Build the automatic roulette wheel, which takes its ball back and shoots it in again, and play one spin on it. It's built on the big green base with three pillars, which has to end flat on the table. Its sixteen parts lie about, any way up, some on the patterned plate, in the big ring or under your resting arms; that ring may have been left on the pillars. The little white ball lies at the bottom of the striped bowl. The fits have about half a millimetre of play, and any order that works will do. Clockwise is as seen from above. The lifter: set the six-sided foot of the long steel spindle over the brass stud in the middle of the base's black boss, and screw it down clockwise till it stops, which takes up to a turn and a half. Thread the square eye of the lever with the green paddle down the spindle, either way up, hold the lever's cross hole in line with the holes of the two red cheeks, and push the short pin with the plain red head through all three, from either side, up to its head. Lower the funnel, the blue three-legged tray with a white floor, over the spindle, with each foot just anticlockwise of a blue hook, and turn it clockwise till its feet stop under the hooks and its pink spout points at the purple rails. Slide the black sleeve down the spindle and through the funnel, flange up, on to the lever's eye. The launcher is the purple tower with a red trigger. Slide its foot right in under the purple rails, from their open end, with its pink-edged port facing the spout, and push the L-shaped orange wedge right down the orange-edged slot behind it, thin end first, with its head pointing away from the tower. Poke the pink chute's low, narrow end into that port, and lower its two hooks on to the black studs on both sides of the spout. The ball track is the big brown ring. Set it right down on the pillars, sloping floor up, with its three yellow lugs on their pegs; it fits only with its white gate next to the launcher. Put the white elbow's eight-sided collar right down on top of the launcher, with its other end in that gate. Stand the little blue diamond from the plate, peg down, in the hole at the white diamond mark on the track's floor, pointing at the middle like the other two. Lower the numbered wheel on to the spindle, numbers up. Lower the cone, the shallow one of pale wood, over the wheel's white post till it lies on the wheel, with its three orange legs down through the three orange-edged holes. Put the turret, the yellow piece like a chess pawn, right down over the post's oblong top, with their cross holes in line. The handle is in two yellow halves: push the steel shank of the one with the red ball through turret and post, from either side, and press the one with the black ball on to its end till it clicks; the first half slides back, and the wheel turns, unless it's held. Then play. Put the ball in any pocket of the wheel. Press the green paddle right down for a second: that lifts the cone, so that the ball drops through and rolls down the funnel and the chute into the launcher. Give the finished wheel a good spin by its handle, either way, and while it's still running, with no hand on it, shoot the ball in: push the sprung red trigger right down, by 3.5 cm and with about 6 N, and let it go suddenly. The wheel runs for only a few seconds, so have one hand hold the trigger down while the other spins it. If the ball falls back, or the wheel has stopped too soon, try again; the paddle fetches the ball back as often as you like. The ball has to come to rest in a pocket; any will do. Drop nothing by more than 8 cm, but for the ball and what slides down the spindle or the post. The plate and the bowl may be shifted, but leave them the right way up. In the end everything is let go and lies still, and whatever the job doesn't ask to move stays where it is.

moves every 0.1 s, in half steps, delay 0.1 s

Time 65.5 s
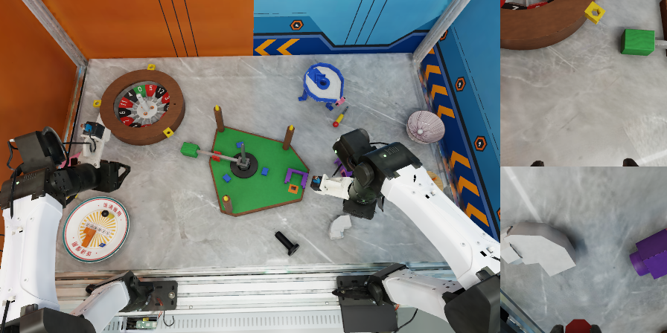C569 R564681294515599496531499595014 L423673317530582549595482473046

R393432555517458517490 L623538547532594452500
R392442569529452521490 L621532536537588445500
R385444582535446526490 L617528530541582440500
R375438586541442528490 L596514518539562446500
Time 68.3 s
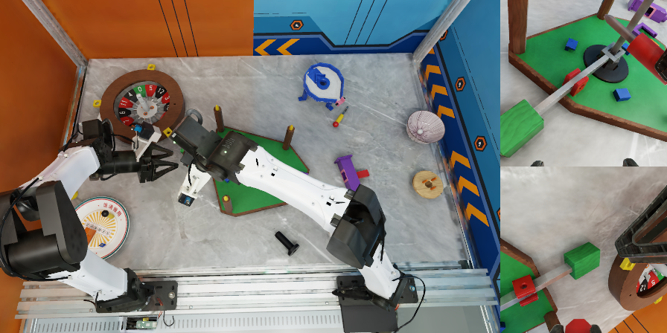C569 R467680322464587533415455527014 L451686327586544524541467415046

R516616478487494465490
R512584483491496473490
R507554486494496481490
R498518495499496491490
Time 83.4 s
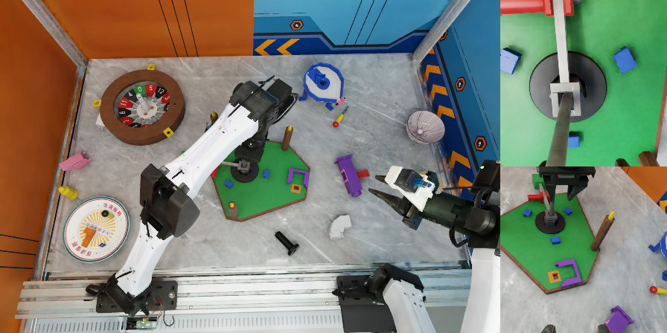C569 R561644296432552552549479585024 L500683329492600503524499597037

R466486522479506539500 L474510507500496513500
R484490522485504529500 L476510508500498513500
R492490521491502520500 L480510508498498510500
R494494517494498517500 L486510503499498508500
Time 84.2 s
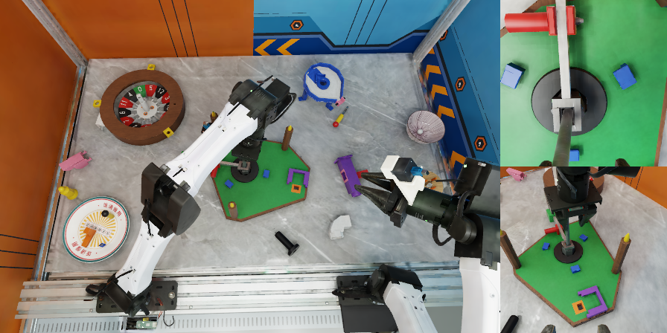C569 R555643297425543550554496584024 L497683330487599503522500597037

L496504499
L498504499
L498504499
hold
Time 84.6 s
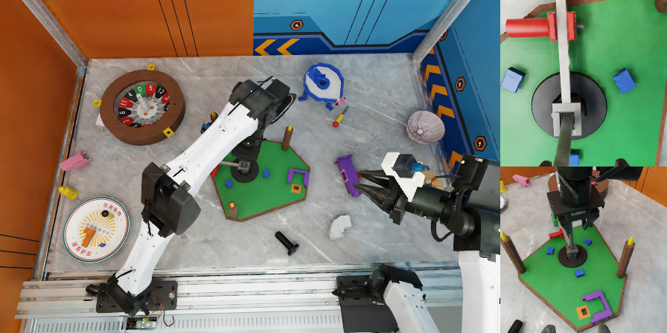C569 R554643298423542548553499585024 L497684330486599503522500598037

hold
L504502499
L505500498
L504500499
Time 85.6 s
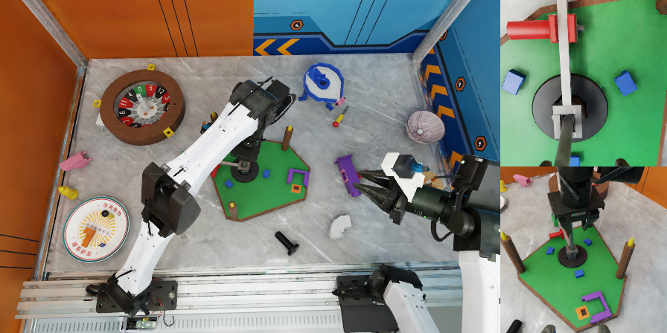C569 R554643298423541548552498585024 L496684330485599503522500598037

hold
L504500499
L507498498
L506498500501500498495
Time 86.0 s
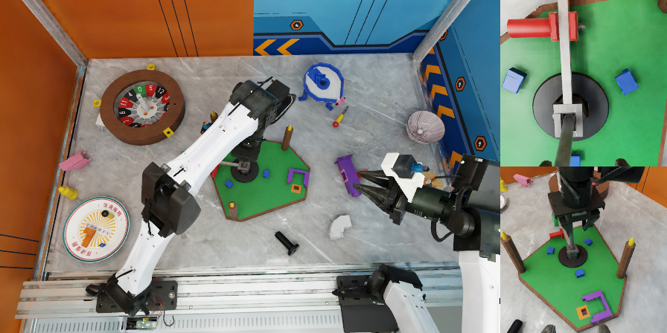C569 R554643298423542548552499585024 L497684330486599503522501598037

L506498500501500498495
L506498500501500498494
L506498502501500498494
L506498502503500499494
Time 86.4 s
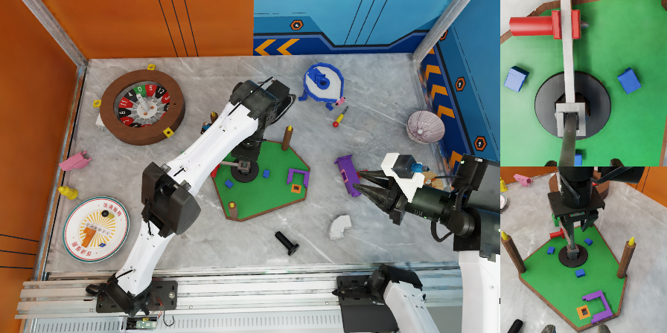C569 R554643298423542548552499585024 L497684329486599502522501598029

L506498506504500499494
L506498506504502499494
L505498508505502498494
L507500511505502498494
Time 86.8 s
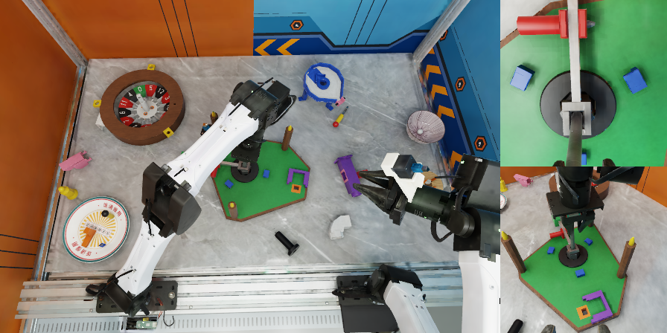C569 R554643298423542548552499585024 L497684328485599500522503598021

L506500513505500498494
L506500513505500498494
L506500513508500496494
L505500515508500496495
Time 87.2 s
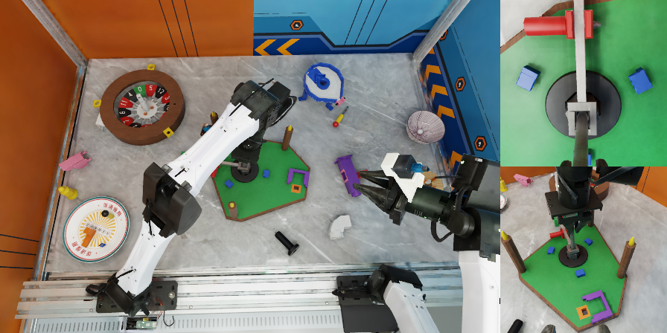C569 R554643298423542548552499585024 L496684327485599499522505597013

L506500517508500496495
L506500519508500496495
L506500519508500495495
L508500520508500495495
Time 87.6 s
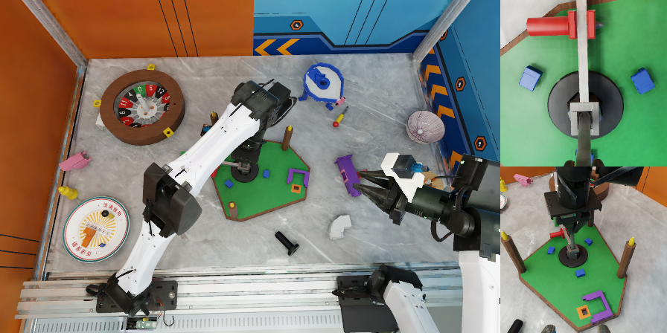C569 R554643298423542548552499585024 L496684327484599498522505597010

L508500520508500495507
L506500519508500495500
L508500520508546495500
L508500520508592495500
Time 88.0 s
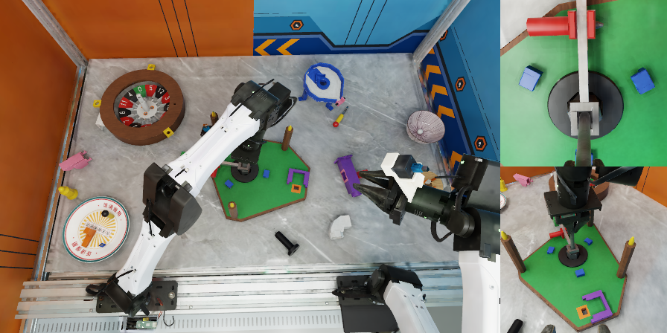C569 R554643298423542548552499585024 L496684327484599499523505597010

L507502522508630495500
L506502524508650496500
L507502522510660497500
L506502519509664499500
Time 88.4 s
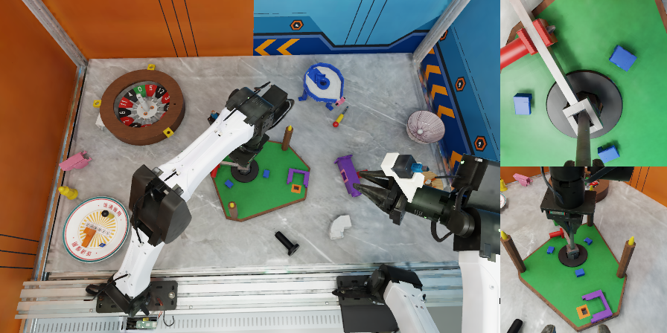C569 R554643298423542548552499585024 L496684327489599507571503570010

L506502517509668499500
L505500515507668498500
L503500514507668498500
L502502513507668498500
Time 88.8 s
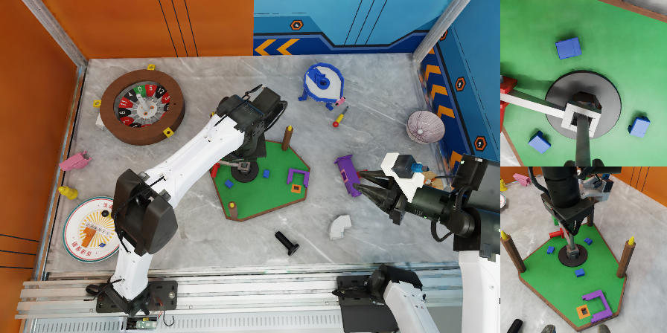C569 R554643298423542548552499585024 L498684328499599512600501499010

L500500513507668498500
L498500512509668499500
L496500511510668497500
L494500511510666497500
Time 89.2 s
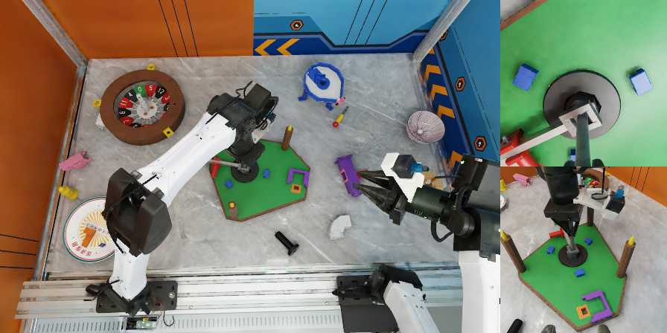C569 R554643298423542548552499585024 L498685328510599507569498428010

L493500512508666496500
L491500514508666496500
L491500514508666496500
L490500516508666495500
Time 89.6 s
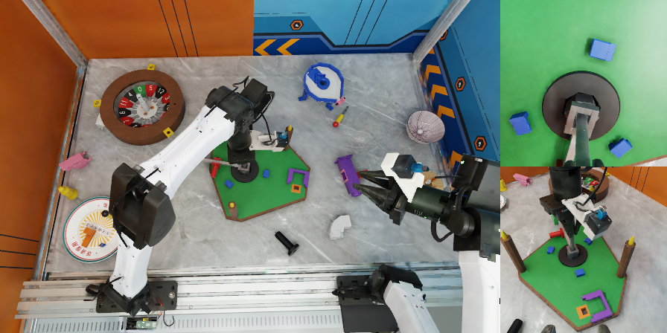C569 R554643298423542548552499585024 L499685327513599496496496400010

L490500516508666495500
L489500517508666495500
L491500520509620493500
L492498523509576493500
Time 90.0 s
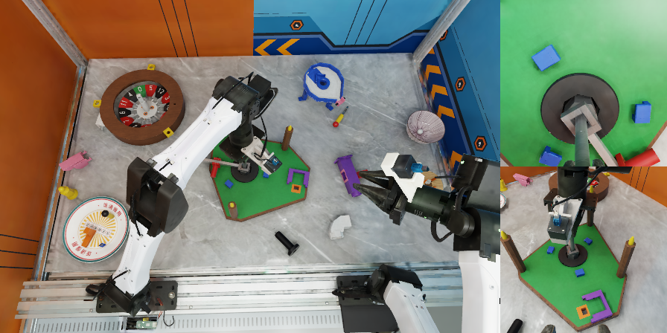C569 R554643298423542548552499585024 L499685325508599485427495431010

L494498523511538493500
L496498524510520495500
L496498524510510495500
L496498524510506497500
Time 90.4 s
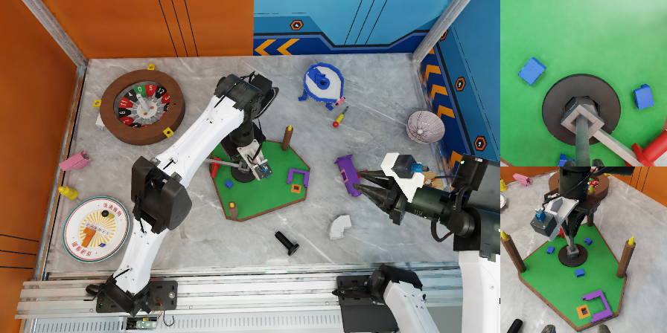C569 R554643298423542548552499585024 L498685325507598483414497450010

L496498524508502496500
L496498524508500496500
L496498522508498496500
L496498522508498496500
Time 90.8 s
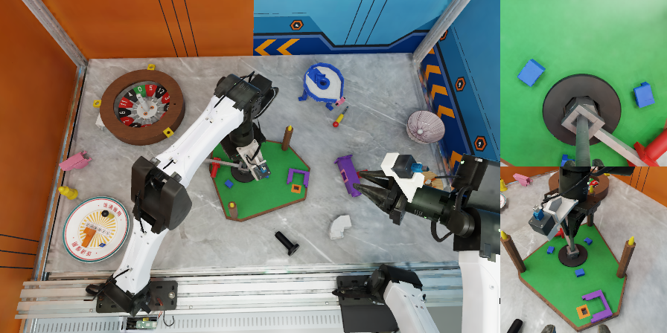C569 R554643298423542548552499585024 L498685325507598483412498452010

L496498522508498496500
L498498512504498499514
L502498501500498500512
L502506507501452496506
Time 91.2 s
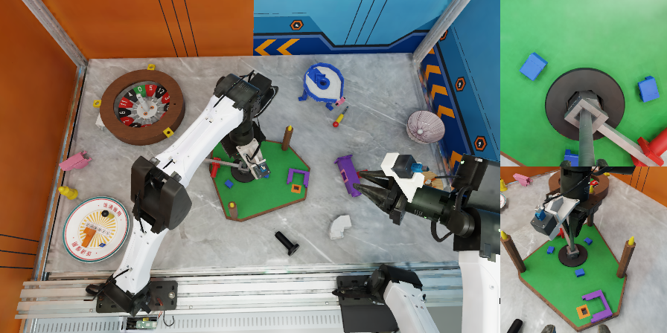C569 R554643298423542548552499585024 L498686328507599487412500452018

L503512497498408495500
L509506493496378494500
L500500500500500500500
L500500500500500500500
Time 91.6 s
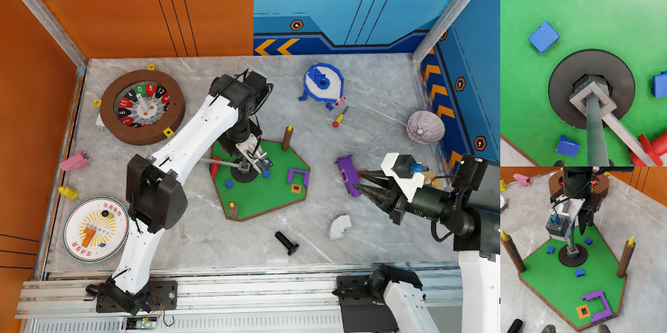C569 R554643298423542548552499585024 L497687331509599492424501434021

L504500499498520499500
L503500491
L504500489
L505500487
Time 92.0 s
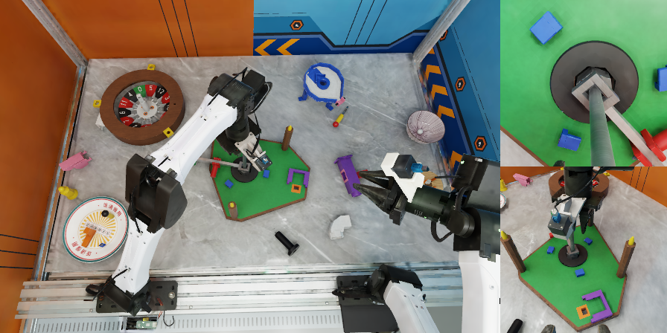C569 R554643298423542548552499585024 L496687332508599492422501438021

L505500487
L505500487
L505500487
L505500487
L505500487
L504500489
L510498474492474497500
L518494457488446493500
L517496459488406493500
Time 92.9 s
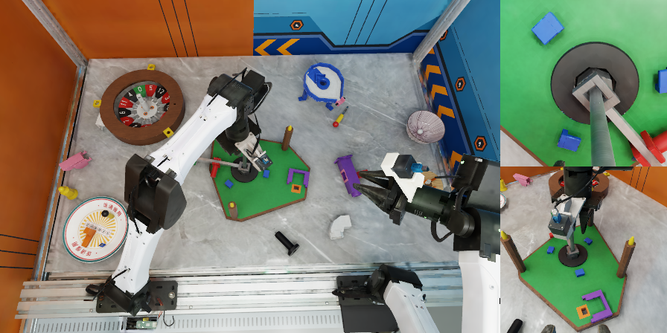C569 R554643298423542548552499585024 L496687332509599493425502434021

L515496471489378494500
L518496479491358495500
L520494486491350495500
L521496489493346495500
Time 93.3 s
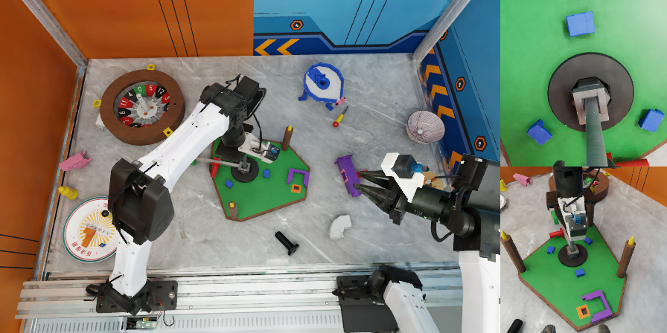C569 R554643298423542548552499585024 L495687329513599497472500404021

L521494495497342497500
L521496501501340498500
L517496506503340499500
L509496510503382499500
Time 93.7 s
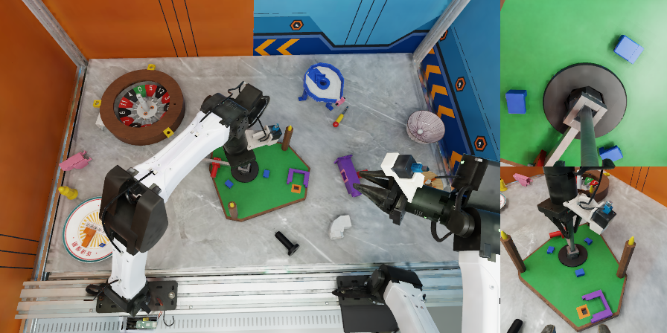C569 R554643298423542548552499585024 L497687327512599503544498410021

L502494507502424501500
L502494505504460499495
L503494503504478499495
L502494505506488502495
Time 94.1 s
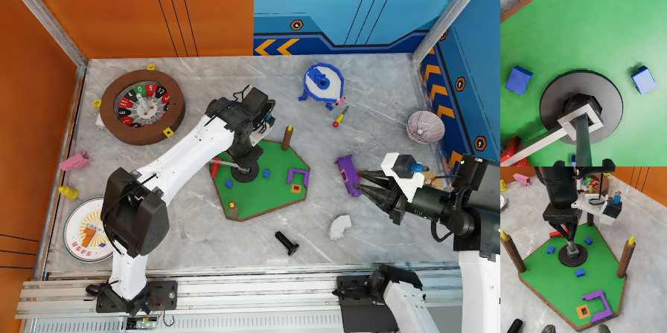C569 R554643298423542548552499585024 L498688327510599507574497433022

L502494505506494502507
L502494505506496502500
L502494505506496502500
L502494505506496502500
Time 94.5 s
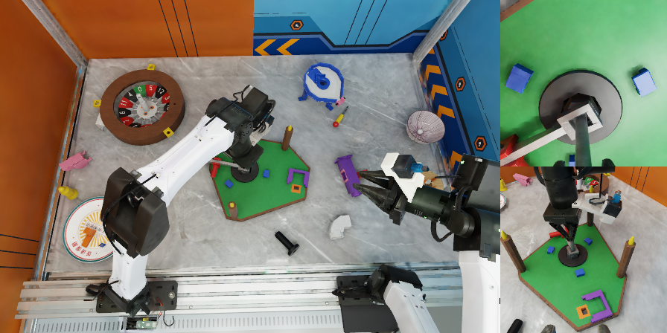C569 R554643298423542548552499585024 L498688327510599507576497435021

L501494504506540500500
L501494504507586498500
L501494504507622498500
L497496503507642498500
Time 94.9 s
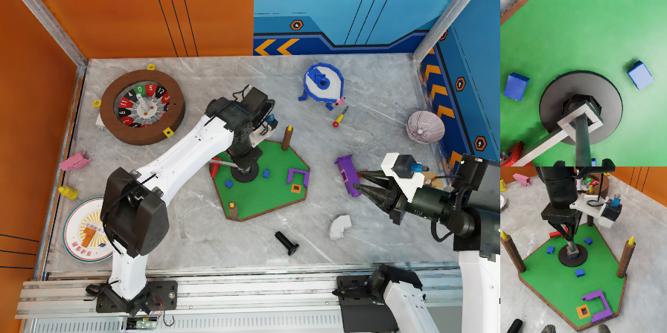C569 R554643298423542548552499585024 L498688327512599506561498420021

L498496499505652498500
L496498499504656499500
L494498498502658501500
L492500497502658501500
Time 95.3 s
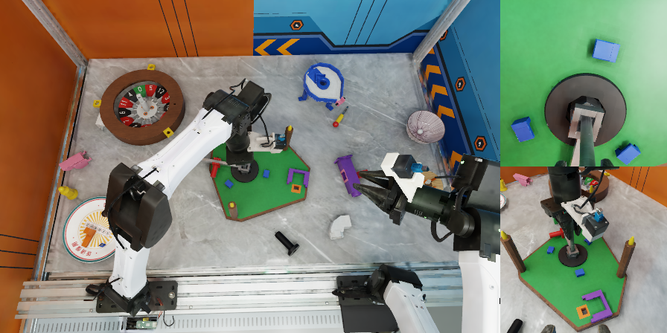C569 R554643298423542548552499585024 L499687327515599498494499400020

L492500497503660499507
L494500498503660497500
L496500499501616496500
L497500497501572498507
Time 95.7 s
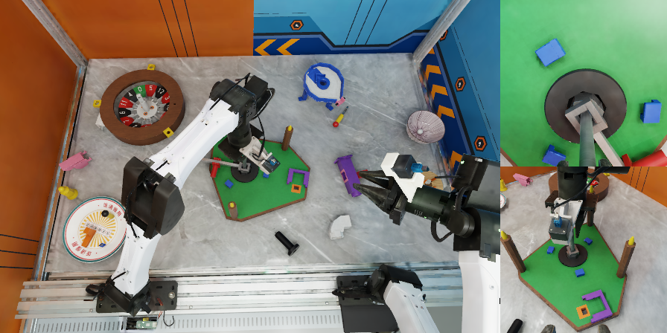C569 R554643298423542548552499585024 L498687327510599488427499431017

L498500495498536499500
L499500497500520500500
L501502498498512499500
L501502498498506499500
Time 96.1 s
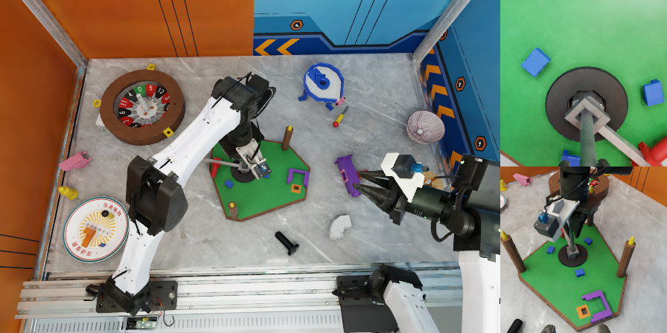C569 R554643298423542548552499585024 L498687327509599487414501448016

hold
hold
hold
L501502498500498500514
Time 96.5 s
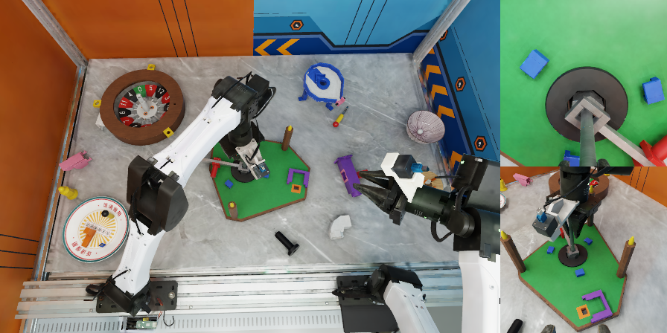C569 R554643298423542548552499585024 L498687327508599486413501451016

L501502498500498500511
L498500495497498501505
L495498490
L493498489495500502500
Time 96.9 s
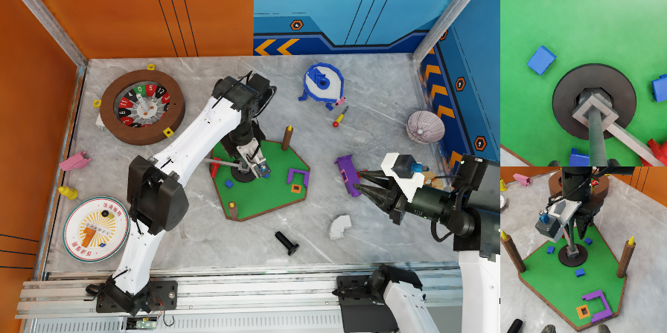C569 R554643298423542548552499585024 L499687328510599488413503451027

L493498489
L493498489
L495498492
L496498492
L498498495
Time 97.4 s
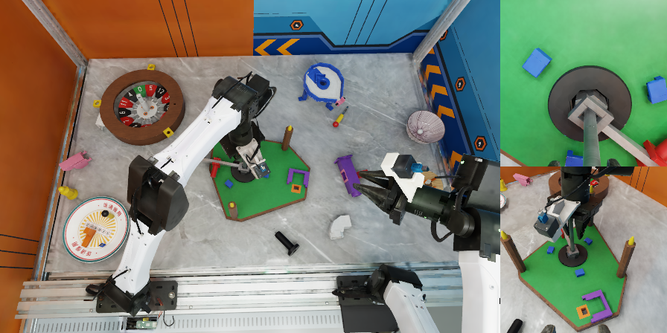C569 R554643298423542548552499585024 L498687327509599487413501451027

hold
hold
hold
L503492492514506509500
L504488482530512517500
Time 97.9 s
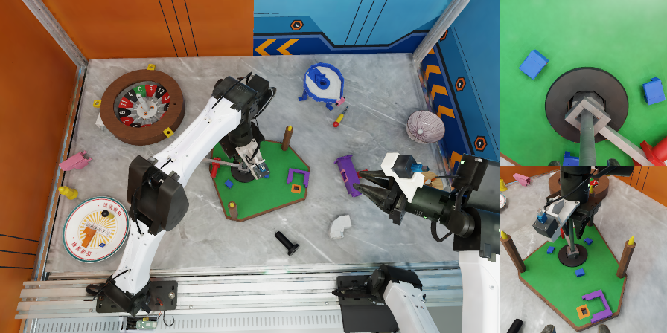C569 R554643298423542548552499585024 L498687327508599486413500451027

L502488490527464520500
L507488498522418516500
L506486517516374510500
L500484523514352507500
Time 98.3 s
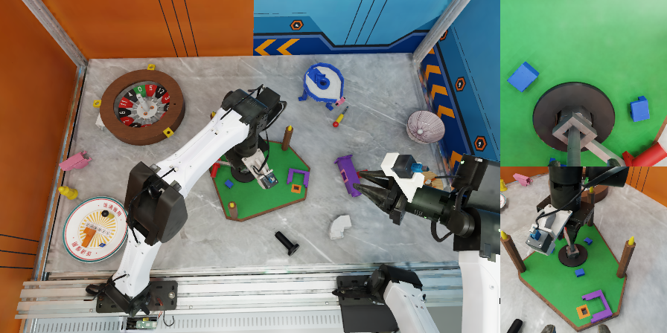C569 R554643298423542548552499585024 L499688322500600492423495437027

L501482522513342505500
L501482520511338504500
L500482517511336504495
L497482514509334505495
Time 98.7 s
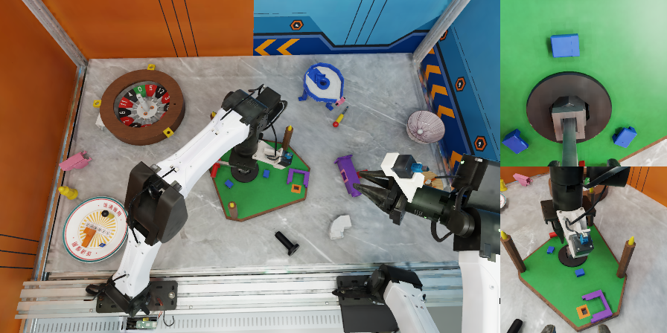C569 R554643298423542548552499585024 L500688324501600495485495401026

L493480508504334506500
L491480501502334505500
L492482497501334504500
L493482495501334504500
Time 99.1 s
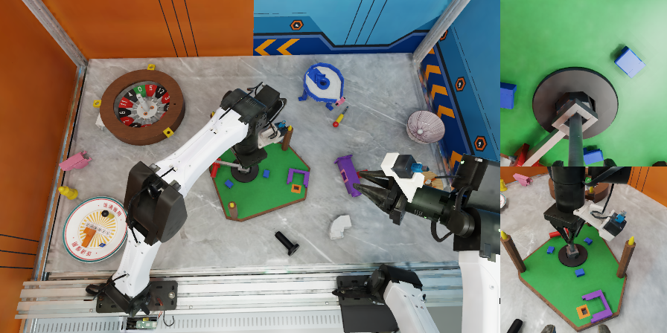C569 R554643298423542548552499585024 L499688326501600498559498420023

L496482494501334504500
L498482493501334504500
L500482494501334503500
L501482496503334503500
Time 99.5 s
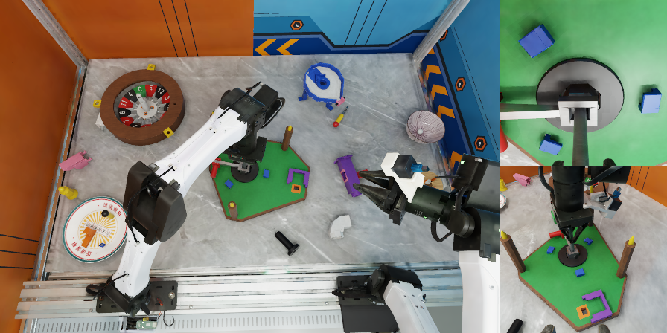C569 R554643298423542548552499585024 L498688326499600497599500486023

L503482499503334503500
L503482499505336504500
L502482501505336504500
L502482501505336504500
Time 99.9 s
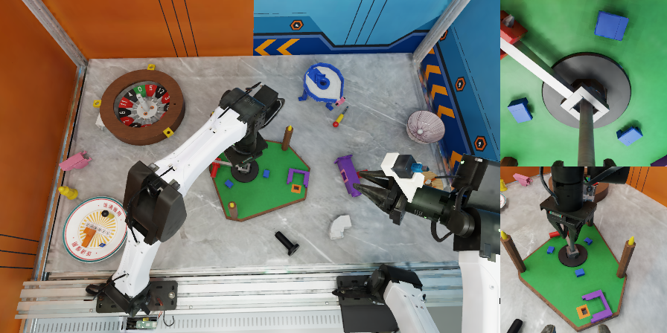C569 R554643298423542548552499585024 L498688325500600495579503561023

L501482503505380504500
L501482503506426502500
L503482503508462501495
L504482501508480501495
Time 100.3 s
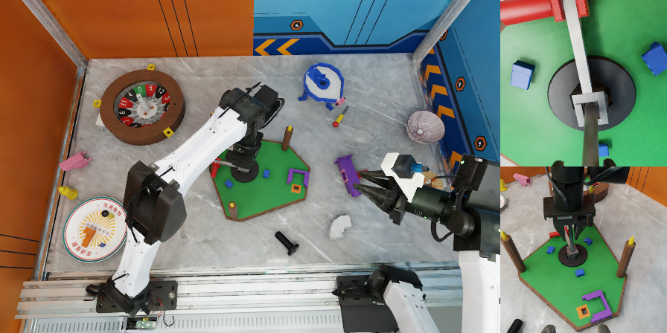C569 R554643298423542548552499585024 L498688325500600495536505593023

L503482503506490500495
L503482503506494500507
L501484503506498500500
L501484503506500500500
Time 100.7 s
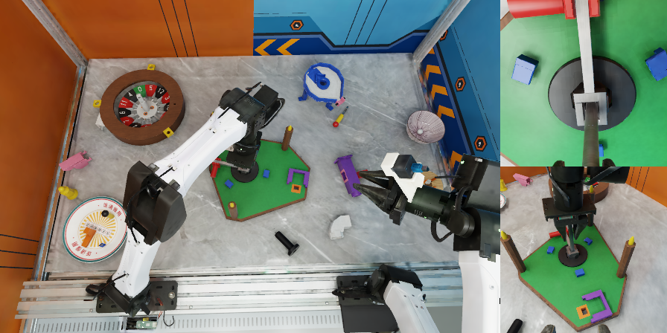C569 R554643298423542548552499585024 L498688325500600495529505596022

L501484503506502500500
L503486503505548498500
L505490504506594496500
L505490504504630495500
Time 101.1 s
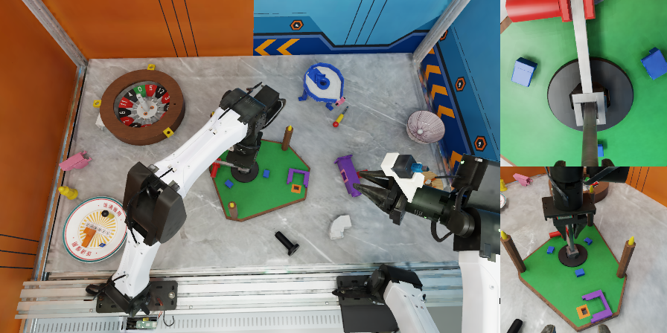C569 R554643298423542548552499585024 L497687325498600497536504593021

L505492504504650495507
L505494504503660492500
L505494504503664492500
L505498504503668492507
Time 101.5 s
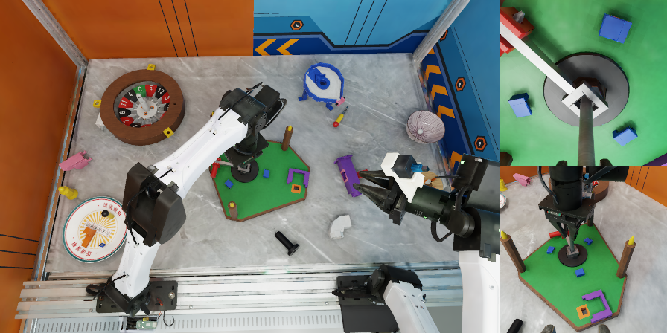C569 R554643298423542548552499585024 L498686325499600498586502550018

L504502501502668494500
L503504503502668494507
L500500500500500500500
L500500500500500500507
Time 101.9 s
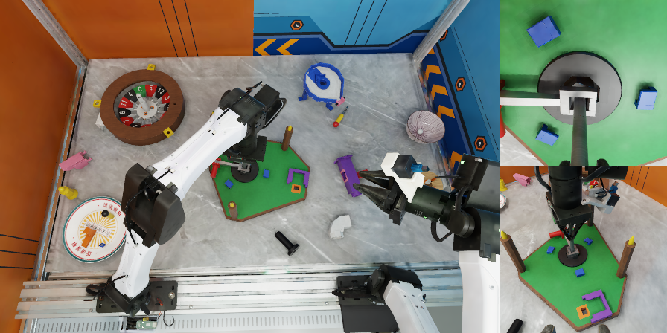C569 R554643298423542548552499585024 L498686325499600498598500481015

L500500500500486500500
L501500503501506498507
L501500504
L502500505501504498507
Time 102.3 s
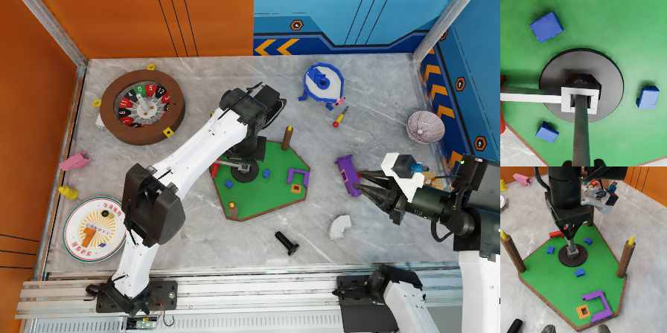C569 R554643298423542548552499585024 L498686325498600498599501486011

L503500503
L503500503501504498507
L505500504
L503500510503486497514
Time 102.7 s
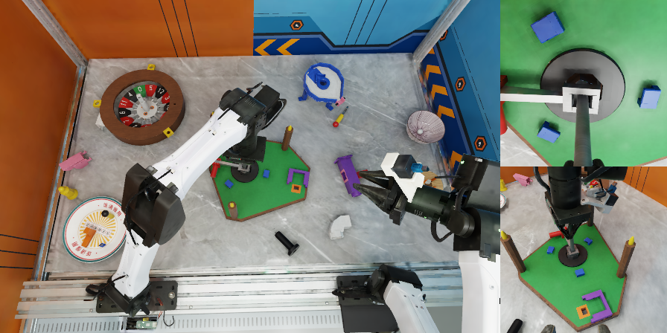C569 R554643298423542548552499585024 L497686325498600498599502485010

L501502515504468495513
L502502518506452496507
L501504520508442496500
L498504516505454498500
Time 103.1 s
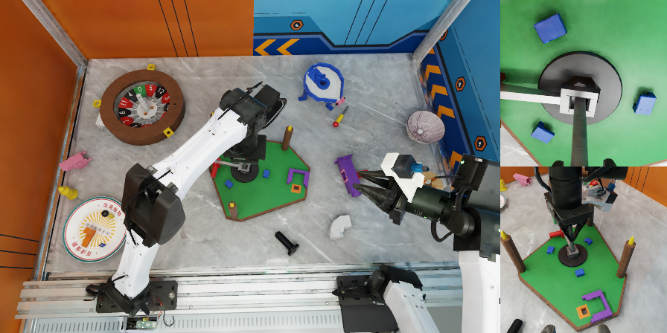C569 R554643298423542548552499585024 L498686325499600499600501496023

L497504514505468498500
L494502511503480499500
L493504508502486501500
L493504508502490501500
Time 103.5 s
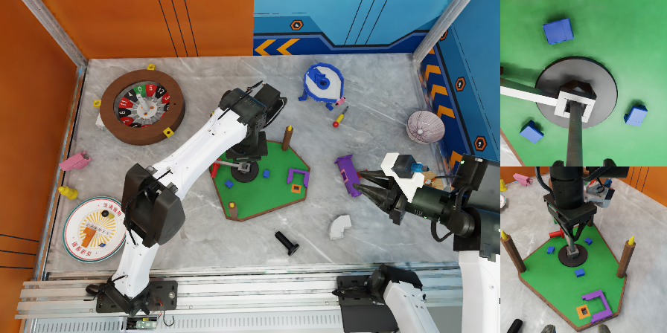C569 R554643298423542548552499585024 L499686326500600500600500509023

L493504508502492501500
L494504506502494501500
L494502504
L497500503
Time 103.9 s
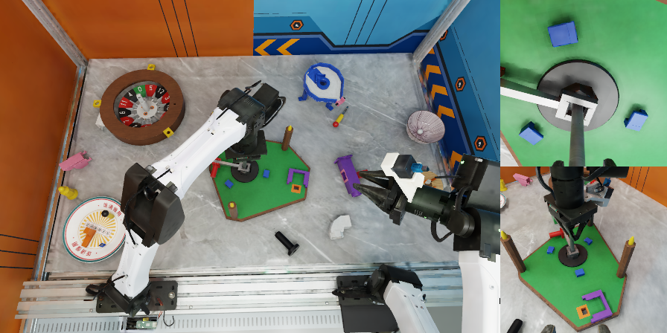C569 R554643298423542548552499585024 L498686327501600500599499513023

hold
hold
hold
L494498498499498502500
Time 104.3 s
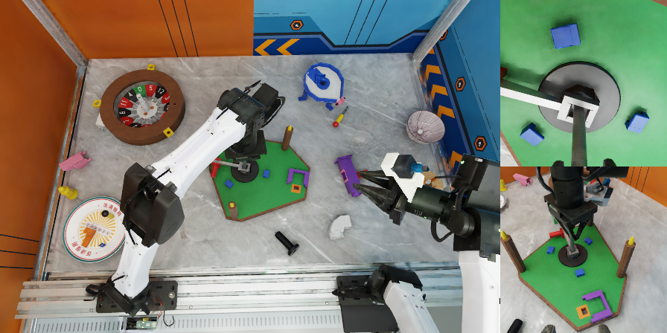C569 R554643298423542548552499585024 L498686327500600501599500514023

L491498495499496504500
L493498495499496504495
L493500495499498504495
L494502494497498503494
